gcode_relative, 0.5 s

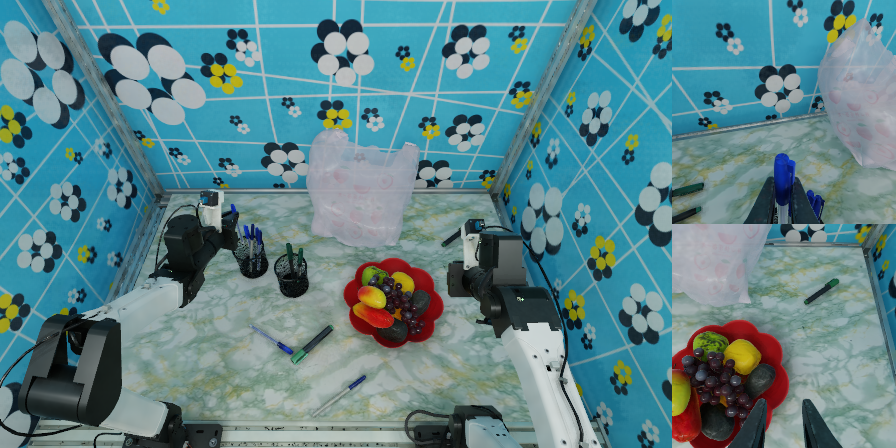R 287 -302 241, 70 1 -72, 1 -100 0, 25. L 459 218 220, 93 -27 -23, -27 -96 3, 10. Camera -112 -46 885, 63 1 -77, 1 -100 -1

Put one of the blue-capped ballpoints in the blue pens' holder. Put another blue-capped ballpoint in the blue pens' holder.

T1 G91 G1 X0.0 Y0.0 Z0.0 A0.0 B0.0 C0.0 S25.3
T2 G91 G1 X-5.6 Y6.6 Z-66.5 A0.7 B4.8 C0.3 S0.0
